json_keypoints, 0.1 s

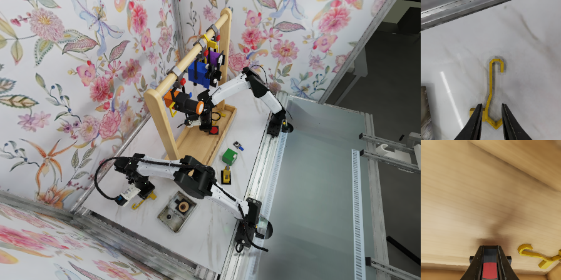R 366 -74 49, 6 -13 -99, 36 -92 14, 17. L 489 392 45, 9 32 -94, 96 -28 -1, 28. Camera 92 508 883, 22 -52 -83, -92 -38 -1
{"right": {"points": [359.2, -57.6, 167.3, 359.6, -56.4, 45.9, 372.9, -90.7, 51.3]}, "left": {"points": [477.8, 352.9, 158.2, 511.5, 385.1, 45.1, 465.8, 398.5, 45.3]}}

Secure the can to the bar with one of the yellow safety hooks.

{"right": {"points": [342.6, -40.1, 198.0, 375.1, -40.2, 81.6, 386.2, -66.8, 88.5]}, "left": {"points": [477.6, 353.0, 158.0, 511.1, 385.3, 45.0, 466.1, 398.5, 45.1]}}
